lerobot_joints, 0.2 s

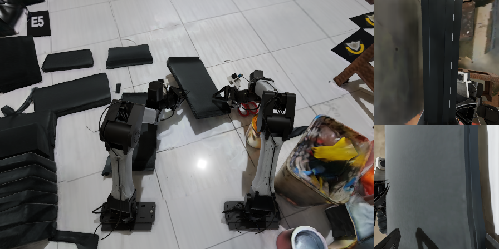R joints -7 136 100 -46 -63 -6, 480 -140 58, 18 87 -45, 17 -48 -86, 87. L joints -14 122 63 38 35 -72, 498 10 87, 60 -74 -29, 11 -29 95, 17. Camera -121 9 876, 50 0 -87, -1 -100 0
{"right_j1.pos": -7.5, "right_j2.pos": 135.9, "right_j3.pos": 99.6, "right_j4.pos": -45.6, "right_j5.pos": -62.7, "right_j6.pos": -6.3, "right_grip.pos": 92, "left_j1.pos": -13.8, "left_j2.pos": 122.3, "left_j3.pos": 62.9, "left_j4.pos": 38.3, "left_j5.pos": 35.4, "left_j6.pos": -71.9, "left_grip.pos": 18}

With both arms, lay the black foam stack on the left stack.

{"right_j1.pos": -7.8, "right_j2.pos": 137.6, "right_j3.pos": 100.8, "right_j4.pos": -46.5, "right_j5.pos": -63.2, "right_j6.pos": -7.9, "right_grip.pos": 79, "left_j1.pos": -14.2, "left_j2.pos": 122.2, "left_j3.pos": 62.8, "left_j4.pos": 38.3, "left_j5.pos": 35.1, "left_j6.pos": -71.8, "left_grip.pos": 2}
